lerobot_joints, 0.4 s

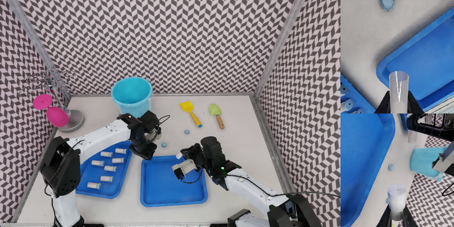R joints 26 67 29 4 -16 -100, 285 -111 123, 58 60 -55, 40 38 83, 15. L joints -40 109 88 -62 6 -9, 280 44 98, 0 -16 -99, -53 -84 14, 22. Camera -124 -63 881, 64 1 -77, 0 -100 -1
{"right_j1.pos": 26.2, "right_j2.pos": 67.0, "right_j3.pos": 28.8, "right_j4.pos": 3.9, "right_j5.pos": -16.2, "right_j6.pos": -100.3, "right_grip.pos": 16, "left_j1.pos": -39.9, "left_j2.pos": 108.7, "left_j3.pos": 87.7, "left_j4.pos": -62.4, "left_j5.pos": 6.4, "left_j6.pos": -8.7, "left_grip.pos": 24}

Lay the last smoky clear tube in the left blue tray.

{"right_j1.pos": 35.1, "right_j2.pos": 89.8, "right_j3.pos": 40.5, "right_j4.pos": 24.4, "right_j5.pos": -8.5, "right_j6.pos": -94.5, "right_grip.pos": 14, "left_j1.pos": -34.2, "left_j2.pos": 106.2, "left_j3.pos": 90.5, "left_j4.pos": -66.6, "left_j5.pos": 14.0, "left_j6.pos": 6.5, "left_grip.pos": 18}
